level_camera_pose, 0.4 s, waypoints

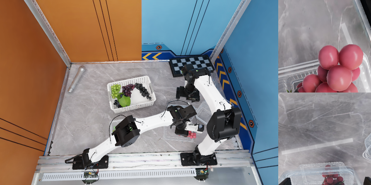R 260 817 422, 0 100 -1, 98 -1 -18, 82. L 268 918 260, 47 86 -18, -31 -3 -95, 48. Camera 976, -1 86 50, 100 1 0
R565704356500600499598499482082 L567730315547586482469497405048

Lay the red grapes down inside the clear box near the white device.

R565704356501600499598499482082 L562729318538592496481504402043
